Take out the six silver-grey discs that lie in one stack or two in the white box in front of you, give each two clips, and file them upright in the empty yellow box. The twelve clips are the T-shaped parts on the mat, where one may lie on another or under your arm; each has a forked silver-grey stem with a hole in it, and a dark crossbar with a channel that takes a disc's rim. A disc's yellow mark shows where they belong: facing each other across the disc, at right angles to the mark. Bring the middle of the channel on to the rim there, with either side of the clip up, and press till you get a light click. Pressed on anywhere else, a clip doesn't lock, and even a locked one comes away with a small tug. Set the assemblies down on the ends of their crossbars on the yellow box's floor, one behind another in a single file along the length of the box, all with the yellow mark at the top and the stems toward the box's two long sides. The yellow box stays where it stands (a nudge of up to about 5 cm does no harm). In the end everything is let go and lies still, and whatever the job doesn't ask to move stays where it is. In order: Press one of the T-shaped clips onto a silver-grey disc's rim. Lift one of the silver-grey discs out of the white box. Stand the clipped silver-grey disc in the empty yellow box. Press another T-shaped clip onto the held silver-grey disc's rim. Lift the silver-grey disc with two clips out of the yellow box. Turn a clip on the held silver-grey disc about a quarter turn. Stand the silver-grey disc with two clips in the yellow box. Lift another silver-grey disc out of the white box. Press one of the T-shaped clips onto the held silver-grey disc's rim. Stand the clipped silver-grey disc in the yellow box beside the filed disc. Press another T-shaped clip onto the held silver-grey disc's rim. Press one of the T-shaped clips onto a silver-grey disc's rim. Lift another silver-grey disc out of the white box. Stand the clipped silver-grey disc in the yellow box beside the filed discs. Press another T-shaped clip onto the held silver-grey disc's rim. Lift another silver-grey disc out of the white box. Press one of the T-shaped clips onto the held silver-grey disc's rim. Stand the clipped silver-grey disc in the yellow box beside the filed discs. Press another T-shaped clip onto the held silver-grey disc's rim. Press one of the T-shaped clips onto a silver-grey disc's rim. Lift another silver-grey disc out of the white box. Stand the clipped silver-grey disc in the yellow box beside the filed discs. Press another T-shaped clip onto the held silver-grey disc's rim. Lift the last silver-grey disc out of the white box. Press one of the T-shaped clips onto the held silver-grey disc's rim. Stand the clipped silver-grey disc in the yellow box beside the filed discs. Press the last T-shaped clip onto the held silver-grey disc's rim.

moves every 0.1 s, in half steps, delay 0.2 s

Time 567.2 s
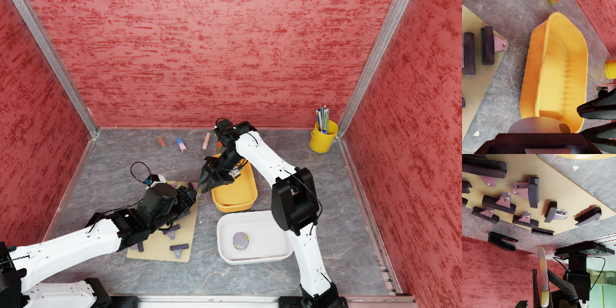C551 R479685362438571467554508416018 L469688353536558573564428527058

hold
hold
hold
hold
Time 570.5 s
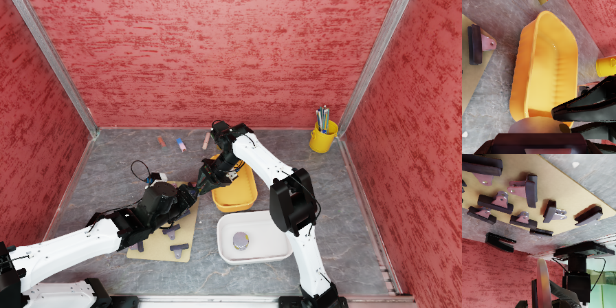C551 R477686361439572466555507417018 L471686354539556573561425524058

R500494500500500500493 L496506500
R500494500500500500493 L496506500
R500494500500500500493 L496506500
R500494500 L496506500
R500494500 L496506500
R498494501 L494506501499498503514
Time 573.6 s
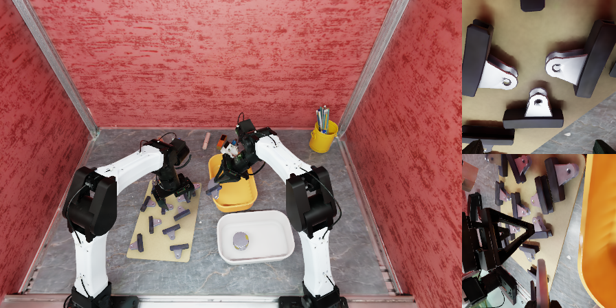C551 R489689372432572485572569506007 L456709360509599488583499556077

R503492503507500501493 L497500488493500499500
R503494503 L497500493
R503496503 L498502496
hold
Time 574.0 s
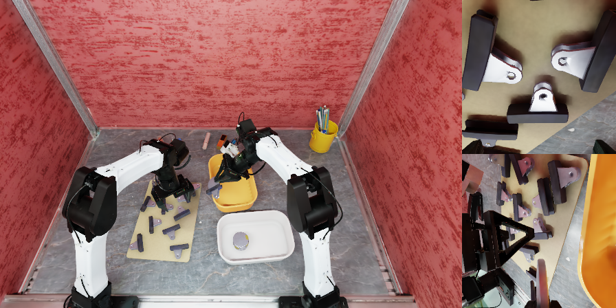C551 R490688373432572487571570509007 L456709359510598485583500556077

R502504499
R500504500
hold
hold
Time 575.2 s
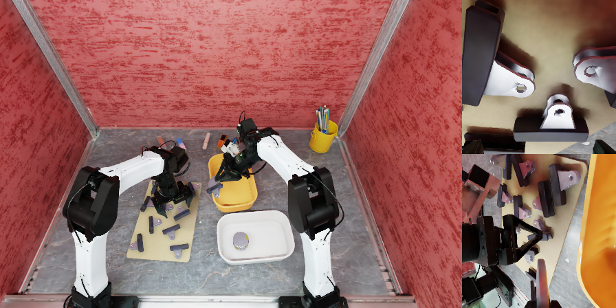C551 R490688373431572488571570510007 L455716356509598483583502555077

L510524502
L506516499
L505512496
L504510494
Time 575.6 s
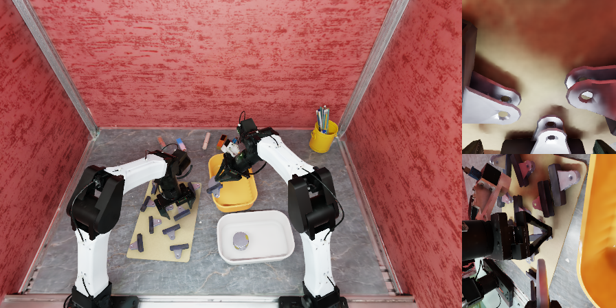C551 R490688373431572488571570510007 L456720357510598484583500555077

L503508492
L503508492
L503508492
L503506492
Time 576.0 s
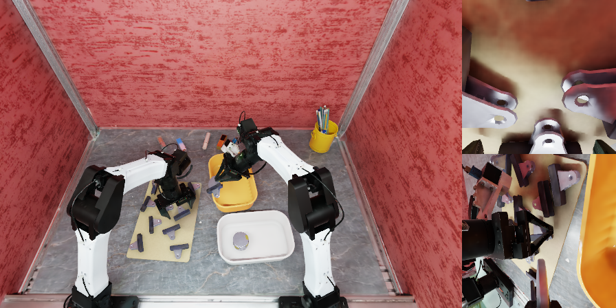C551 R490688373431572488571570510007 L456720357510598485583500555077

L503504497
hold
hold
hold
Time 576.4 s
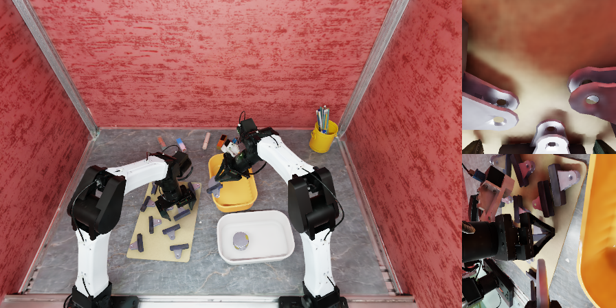C551 R490688373431572488571570510007 L457721356510598484583500556077

hold
L500500500500500500460
L500500500500500500460
L500500500500500500460
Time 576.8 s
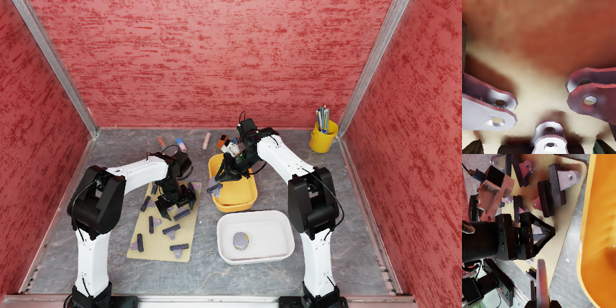C551 R490688373431572488571570510007 L457721356510598485583500556068

L499500498500500500460
L499500498500500500460
L499500498500500500460
hold
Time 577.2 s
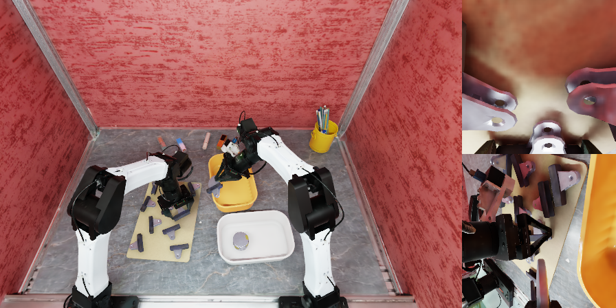C551 R490687373431572488571570510007 L457721356510598485583500556058

hold
R488502488495494504494 L502474506502500499490
R476504475492488508494 L506450513505500496490
R456506458485480515494 L512404532508502479490
R437510440479472522494 L518364553514506461490
R424510430476470525494 L532350575526512439490
R423504426475470528494 L538350588534518422490
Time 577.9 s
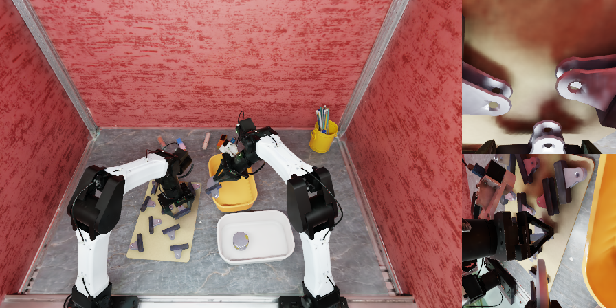C551 R488687372430570484569571511007 L458717358514598484583497556058

R440496445481478526494 L544378557534520431490
R456494462485484520494 L550400531533520445490
R475494478491490515494 L545424504525516463490
R485496485493494509494 L539438490520512476490
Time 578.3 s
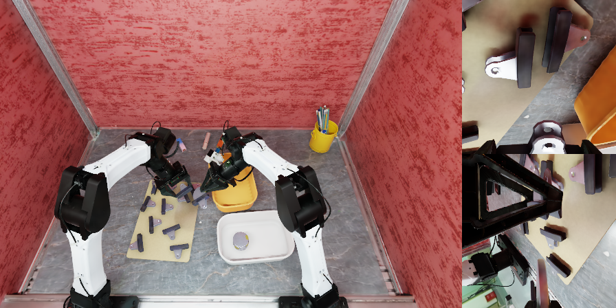C551 R478689363427561469561578512007 L461702369542591494579467552058

R490500487495494509494 L526452495515508485490
R492500486494494507494 L518462501514506487490
R492500486494494507494 L510466509513504490490
R492502486494496507494 L508466508514504492490
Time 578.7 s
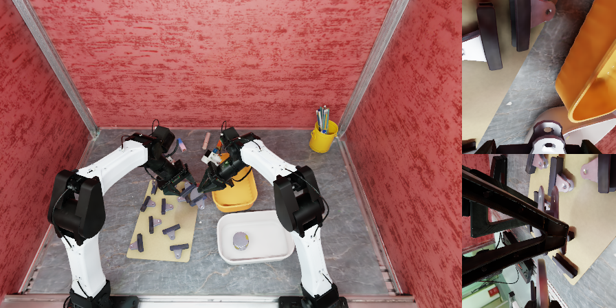C551 R476688362426559468559580512007 L465697367550587496577458548058

R491502489493496505494 L506464508514504492490
R494504492494498502494 L506464508512504493490
R498506494 L505468507512502493490
L505478507508502494490
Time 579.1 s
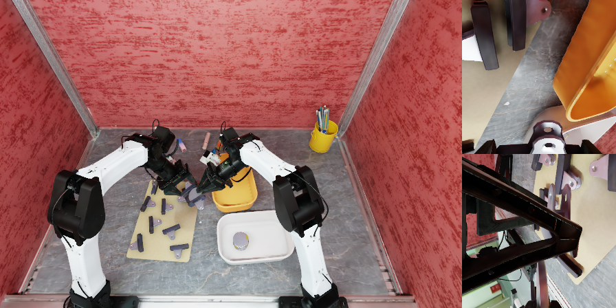C551 R475688361425557466556582512007 L466697367551586497577456547058

L502488506
hold
hold
hold
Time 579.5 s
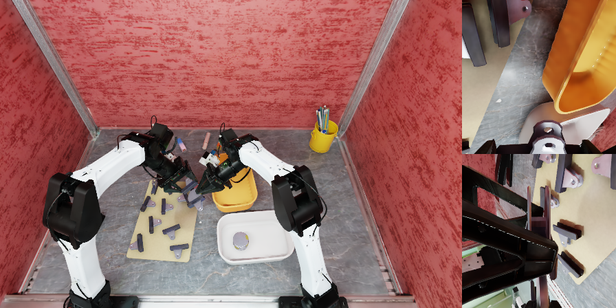C551 R475688361425556465556582511007 L467693368554584500576452543058

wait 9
L502504499498498501490
R499500503 L503504497496498502490
L503504497494496502490
L500506496494496502490
R497500503 L500506496495496504490
R498500505 L500506496495496504490
R498500505500504500494 L501504493494498502490
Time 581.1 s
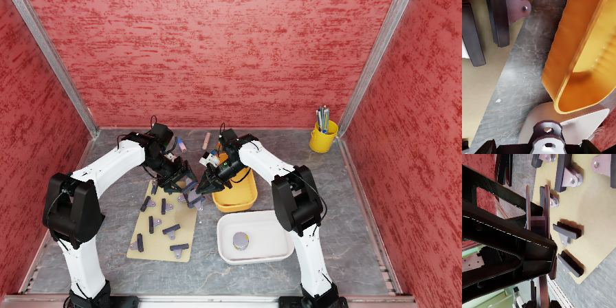C551 R475688361425556464556582511007 L467693368554584500576452544058

R497500508 L503504492
R497500508500504500494 L504504489494500502490
R498502510502504499494 L505504487494502502490
R498502510501506497494 L508504483494504501490
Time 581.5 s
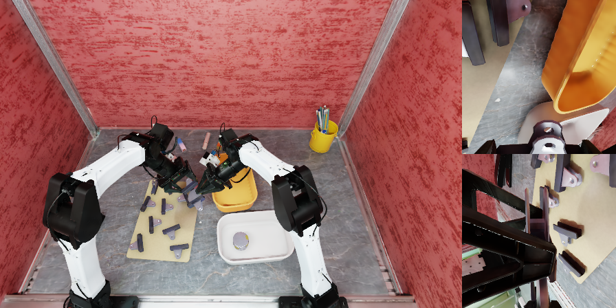C551 R475688361425556465557582509007 L467693368554584500576452544058

R498502512501506497494 L507502482494504501490
R499502513506504499494 L508502479488504498490
R499504518512502502494 L509502475485506496490
R499504522513502501494 L510500472486504497490
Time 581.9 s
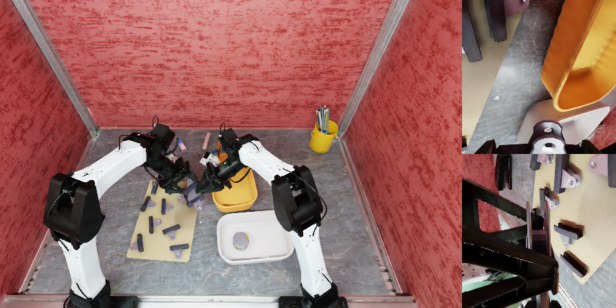C551 R474688361425556465558582506007 L468693367554584499576452544058

R500506526513504499494 L509502466484504498490
R501506523510504498494 L510504467487502499490
R499504522509506496494 L511506469489502500490
R498504516507502497494 L505506476489500500490
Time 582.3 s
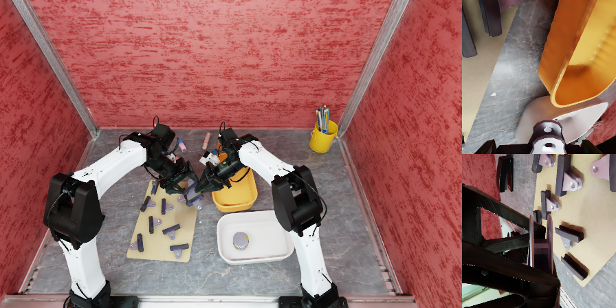C551 R474688362424556466557582507007 L469692366555583497576451543058

R500504511508500499494 L501506482492500501490
R501504513509500501494 L501506482490502502490
R501504513509500501494 L501506482490502502490
R501504513509500501494 L501506482490500502490
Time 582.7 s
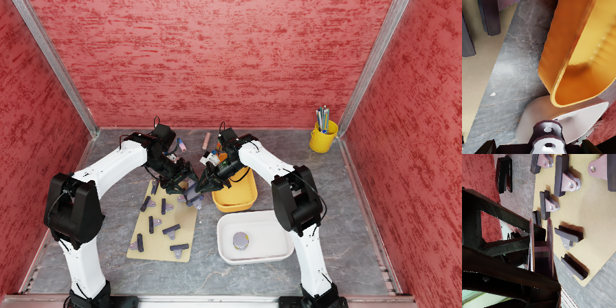C551 R474688362424556466558581506007 L469692366555583497576451543058

R501504513509500501494 L501506482490500502490
R501504513509500501494 L501506482490500502490
R501504513509500501494 L501506482490500502490
R498504512509500501494 L501504482492500501490
R498504512509500501494 L502504484492500501490
R498504512509500501494 L501504487492500501490
R500502511509500501494 L501504487494502501490
R500502511507500501494 L502504488494502501490
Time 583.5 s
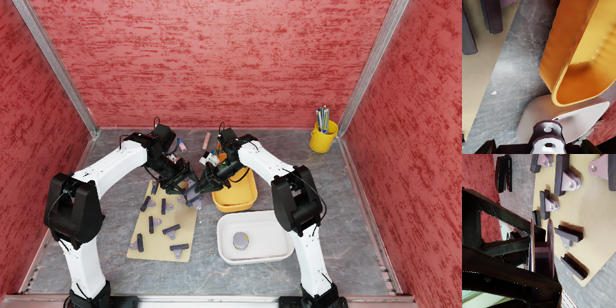C551 R474688362425556466558581506007 L469692366555583496576452544058

R500502511506502499494 L502504488
R500502511506502499494 L502502488
R500502511 L502502488
R500500511 L502502488
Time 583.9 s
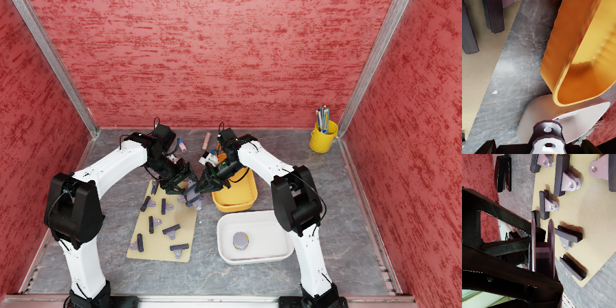C551 R474689362425557466558581508007 L469693365555584496576452544058

R500500511 L502502488
R502498504501502502494 L501502497497500499514
R504498494498502501494 L499500507502500499513
R504498494 L499500507502500499511
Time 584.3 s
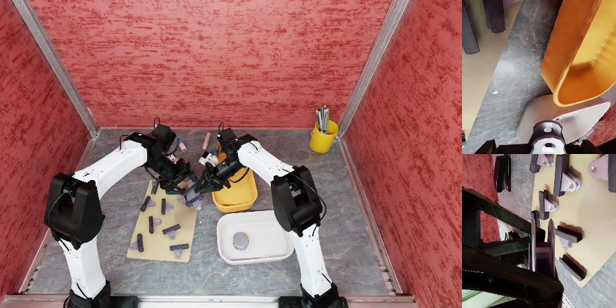C551 R474689362425557466558581508007 L469693365555584496576452544058

R502492490 L502498514506502498500
R501484491 L492478521511504495500
R501484491 L481458526515504496500
R501482491 L460452519523512497500
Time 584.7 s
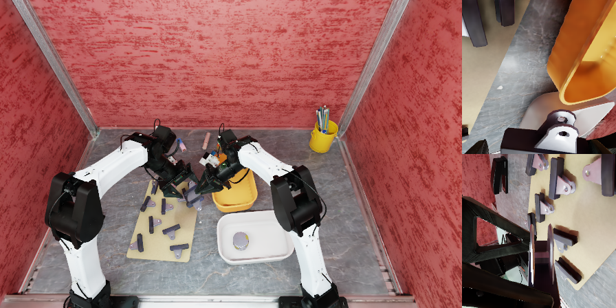C551 R474690362425557467558581509007 L468693364553584493576456547069

R503484488494500501494 L443454514529520496500
R504484485491500499494 L430470504537530499509
R504484485491500499494 L416480497545536503509
R504484485491500499494 L417494499553544506506
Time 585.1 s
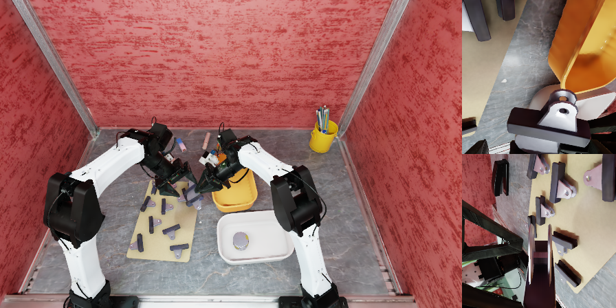C551 R473690363425557468558581510007 L465690363554584491579454541071

R503484488494500501494 L422504505560550507500
R502484490 L425510513562552508500
R499484494 L426514516565550509500
R498488496 L431514517566548511500
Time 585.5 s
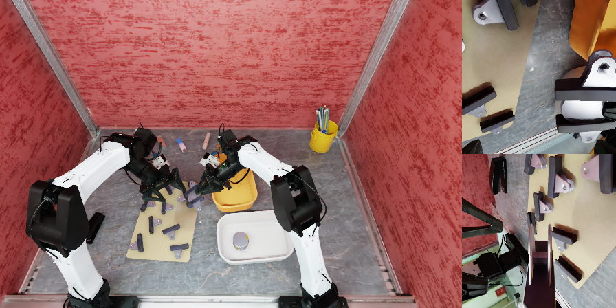C551 R474690362425558467559580507007 L454690356553584490584450519078

R497494499 L435514517566548511500
R509500516521490498494 L441514514564546512500
R520504533544480492494 L444518516562546513500
R539506560577462482494 L446520512560546513500
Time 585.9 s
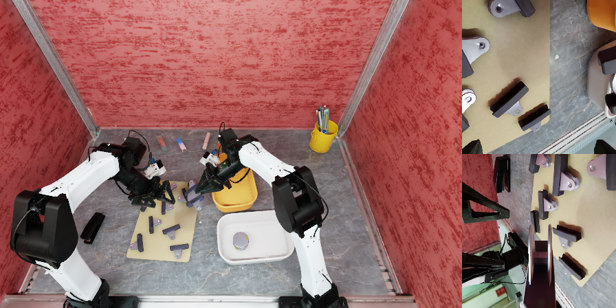C551 R474688361425557467558581508007 L446694351550586492586450491078

R555520579598450471494 L448520511561546515500
R577538584608430454494 L449520509559546516500
R595564585609416436494 L449520507559548516500
R600576590604410423494 L449520507556548515500
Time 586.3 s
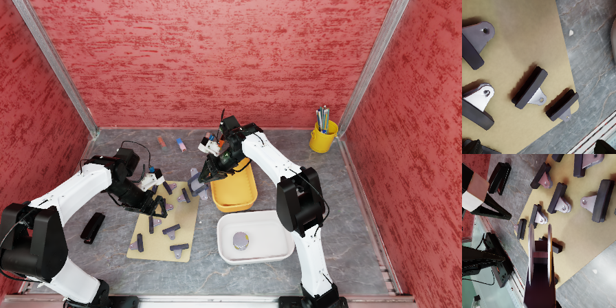C551 R478681369431569480556569546007 L441699344546588494582455464078

R602576591595408418494 L448522505555548516500
R596572596585404414494 L449522507553548517500
R593568600577404410494 L448522505551548517500
R575578590559416418494 L444522507551548517500
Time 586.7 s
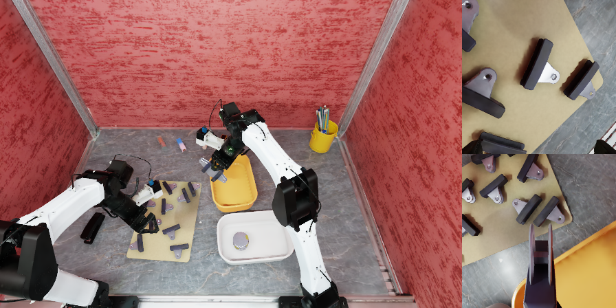C551 R489682381456590502539517591007 L436703337543590496572463441078

R564590573542428425494 L442522507549548518500
R544604557521450443494 L439520509549550518500
R530612550510466457494 L439520509547552519500
R517612545503482471494 L439518511545546518500
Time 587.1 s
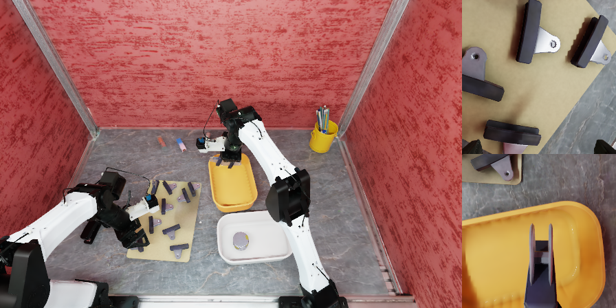C551 R498688393481596519501481598007 L431706331539592498557474422078

R511610541499490478494 L440518513540542518500
R507590532500494485494 L450514519535530515500
R507574527501496487494 L456510525530522513500
R509556522502498488494 L467506529527514512500
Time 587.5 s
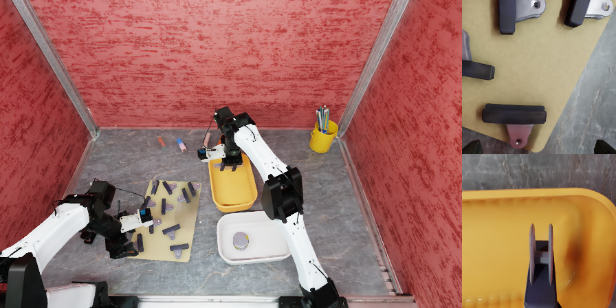C551 R499700396489598518488481597007 L425709327536593500540485409078

R512550517499500487494 L472502532524508511500
R513552514499500487494 L475502533524504509500
R514552512499500487494 L476502534522500510500
R515550509496500486494 L476502534521500508500
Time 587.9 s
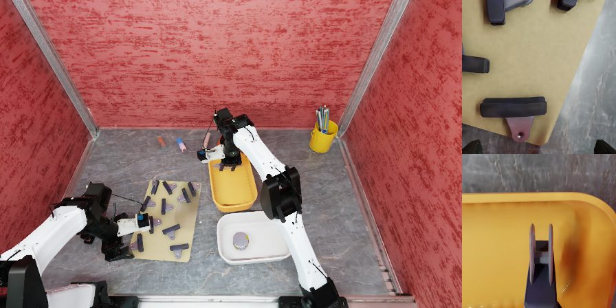C551 R499702398488597519486480597007 L423710326535594500532488406078

R516550506496502486494 L477502534521498508500
R514540507497502488494 L481500532518498507500
R511528504499500492494 L487500525514500507500
R505514502 L493500520511500504500
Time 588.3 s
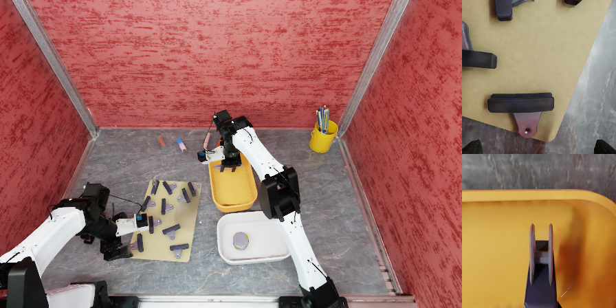C551 R499705399491598518486481597007 L421710328534594504532493406078

R503506501 L497500512505500502500
L498500505
hold
hold
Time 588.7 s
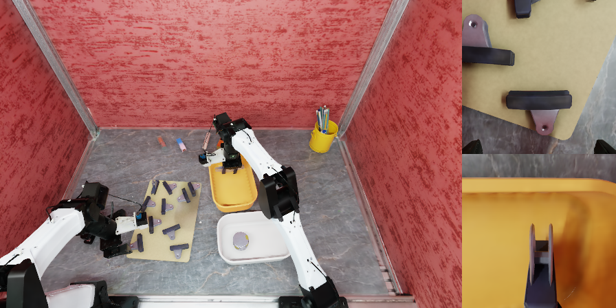C551 R501708400494598518485481597007 L420710331531595509532498405078

R499496498
R499496498
R499494498
R498492501
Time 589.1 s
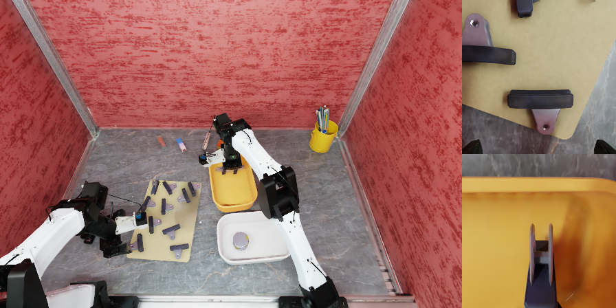C551 R501709400494598518485482597007 L420710331531595509532499405078

R498492501
R498492501
R497492499
R498492501
R498492501
R498492501
R498492501
R498494501
R498494501
R497500499501502497494
R497506497500504496494
R496506500502504495494
R498514501499504494494
R501520502499506494494
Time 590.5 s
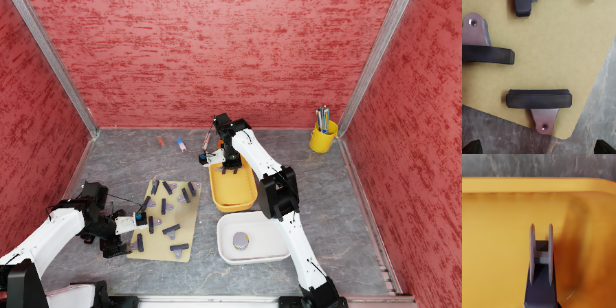C551 R501709400494598518485481597007 L420710330531595509532498405078

R500528500498504494494
R502544495494504492494
R502548495492502492494
R502554495492502492494
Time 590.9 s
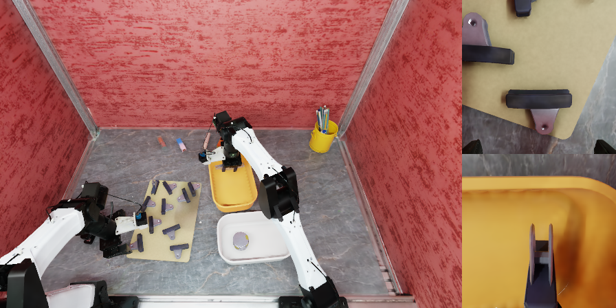C551 R500707401494598520487479597007 L420710330531595509532498405078

R502558495492502492494
R502560495491502493494
R502560495491502493494
R502560495491502493494
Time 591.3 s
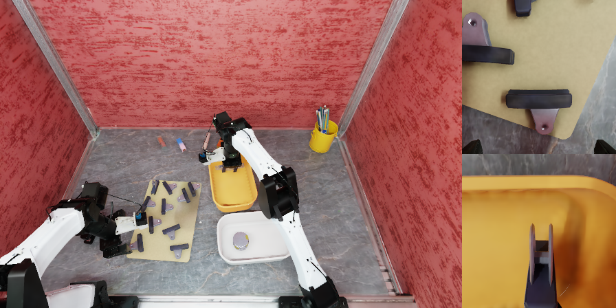C551 R501708401494598520487479597007 L420710330531595509532498405078

R500552496492502492494
R500546496493502494494
R501542497493502494494
R501538497496502495494
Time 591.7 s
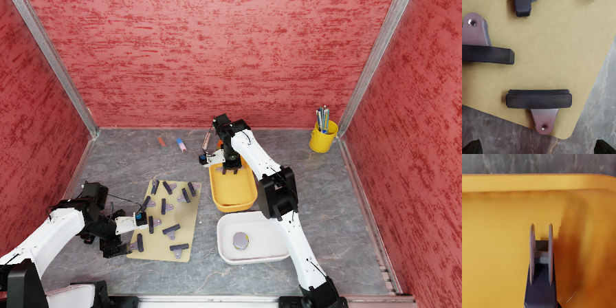C551 R501711400495598518486481597007 L420710330531595509532498405078

R498536496496502495494
R500536496495502493494
R502530495496502495494
R500528496496502495494
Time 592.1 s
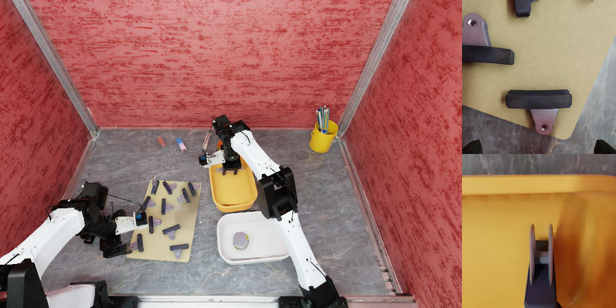C551 R501712401495598518487482597007 L420710330531595509532498405078

R500500500500500500494
hold
hold
hold
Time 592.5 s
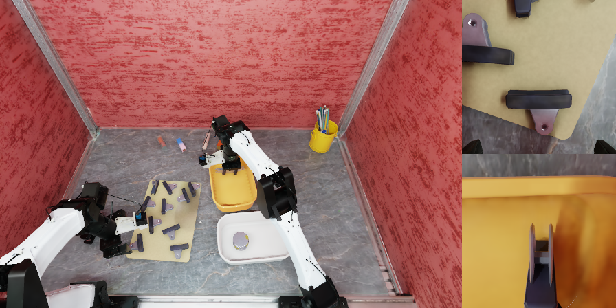C551 R501712401496598518487481597007 L420710330531595509532498405078

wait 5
R497500499500500500514
R497500499500500500512
R497500499500500500509
R500496500
R500492500
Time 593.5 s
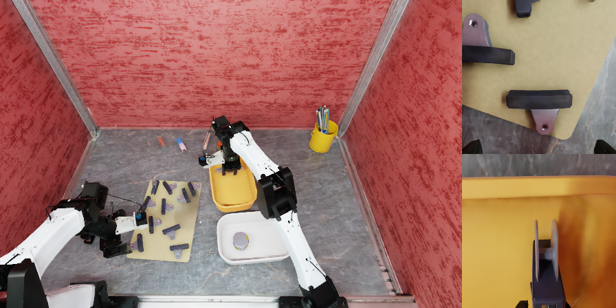C551 R501713401497598518487482597018 L420710330531595509532498405078

R500492500
R500492504
R499490507505500502500
R497488512507500501500
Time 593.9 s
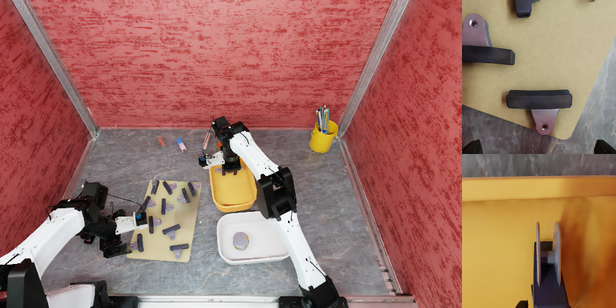C551 R501714401497598518487482598018 L420710330531595509532498405078

R497492514507500501500
R496486515508500503500
R498486516508500503500
R497486514507500501500
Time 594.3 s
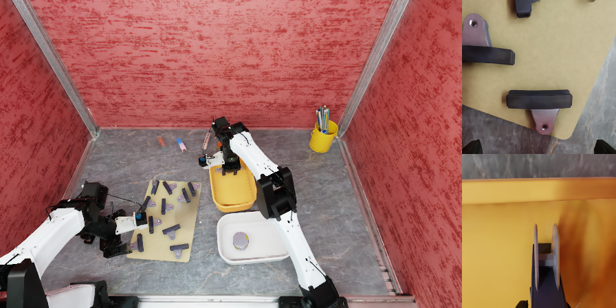C551 R500714401497598518487482597018 L420710330531595509532498405078

R498488510
R497472508507500501500
R499458509510500502500
R499436509513500505500
